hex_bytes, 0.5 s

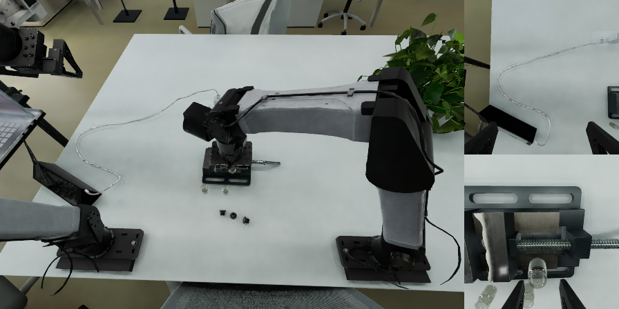R -4 494 297, 4 98 19, 100 -3 -6, 37. L -378 244 377, 1 87 48, 100 1 -4, 95. Camera 563, -1 83 56, 100 1 0

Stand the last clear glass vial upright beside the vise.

7E980B83E80D7F98029A1800800800800800800000
